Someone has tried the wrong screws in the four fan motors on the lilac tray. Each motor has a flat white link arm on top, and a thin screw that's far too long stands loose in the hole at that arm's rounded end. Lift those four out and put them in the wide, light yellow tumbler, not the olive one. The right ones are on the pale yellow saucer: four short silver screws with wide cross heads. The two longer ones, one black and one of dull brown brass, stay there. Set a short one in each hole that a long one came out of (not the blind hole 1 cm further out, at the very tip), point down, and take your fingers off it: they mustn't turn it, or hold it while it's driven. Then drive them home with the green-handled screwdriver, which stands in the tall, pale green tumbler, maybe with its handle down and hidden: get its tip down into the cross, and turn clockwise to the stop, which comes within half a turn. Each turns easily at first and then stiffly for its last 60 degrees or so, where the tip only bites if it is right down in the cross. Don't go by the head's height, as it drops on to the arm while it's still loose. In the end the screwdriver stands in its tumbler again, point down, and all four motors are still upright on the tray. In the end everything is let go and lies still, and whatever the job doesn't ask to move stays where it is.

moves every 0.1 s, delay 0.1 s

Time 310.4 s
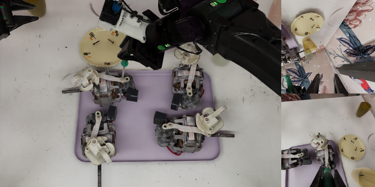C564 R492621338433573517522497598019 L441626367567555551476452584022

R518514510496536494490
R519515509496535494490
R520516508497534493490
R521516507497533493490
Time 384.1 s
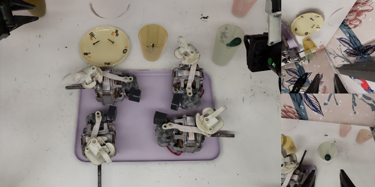C564 R568625350487556582599500515038 L441626367567555551476452584022

R499505500
hold
R499498501
R499497501
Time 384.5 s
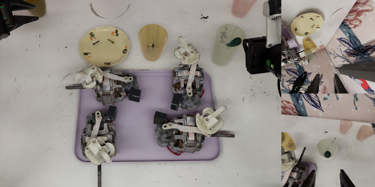C564 R568627349488559580599501515038 L441626367567555551476452584022

R499497501
R499497501
R500498501
R499498501
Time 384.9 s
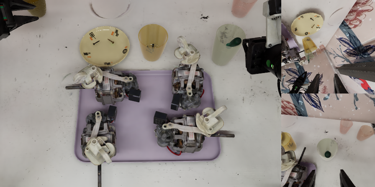C564 R568627349487559580599501515038 L441626367567555551476452584022

R499498501
R500497501
R500498501
R500498501
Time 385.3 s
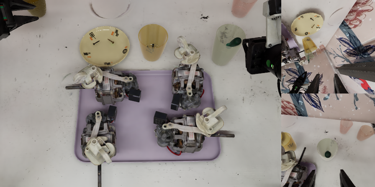C564 R568627349487559580599501515038 L441626367567555551476452584022

R500498501
R500498501
R500498501
R500498501
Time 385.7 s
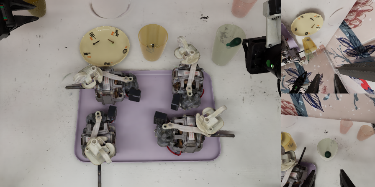C564 R568627349487559580599501515038 L441626367567555551476452584022

R500498501
R500498501
R500498501
R500498501
R500498501
R500498501
done
